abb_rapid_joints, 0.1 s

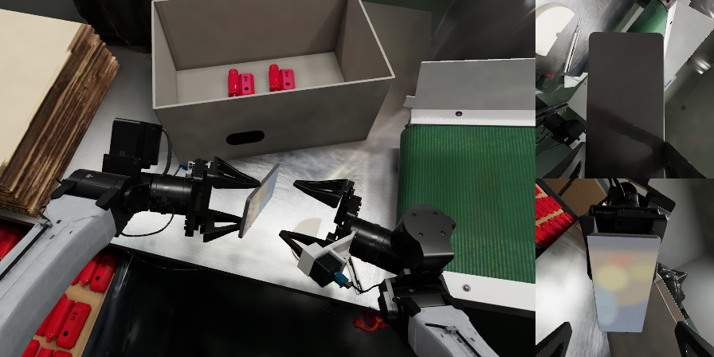R joints 12 81 31 41 -60 -61, 300 -16 207, 30 95 -7, 58 -13 80, 95. L joints -2 84 59 -34 72 -67, 300 57 218, 12 -96 -27, 60 -14 78, 71. Camera 102 -1 702, 45 6 -89, 14 -99 0
T_ROB_R: MoveAbsJ [12.0,80.6,31.0,41.3,-60.1,-61.1], vmax, fine, tool0;
T_ROB_R: g_MoveTo 94.6;
T_ROB_L: MoveAbsJ [-2.4,84.4,58.6,-33.6,72.5,-67.5], vmax, fine, tool0;
T_ROB_L: g_MoveTo 70.9;

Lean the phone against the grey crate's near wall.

T_ROB_R: MoveAbsJ [12.3,80.7,31.7,41.2,-60.4,-61.0], vmax, fine, tool0;
T_ROB_L: MoveAbsJ [-2.9,82.8,58.1,-32.0,74.8,-68.0], vmax, fine, tool0;
T_ROB_L: g_MoveTo 59.7;
